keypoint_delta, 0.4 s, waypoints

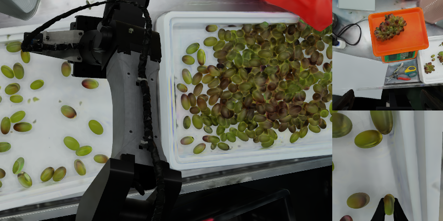R 251 1025 90, -14 99 7, 5 -7 100, 14. L -300 668 -114, -1 88 47, 100 -2 4, 93. Camera 1054, 39 92 -2, 92 -39 0

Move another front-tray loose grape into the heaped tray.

R501482497502500506502501497 L500500500
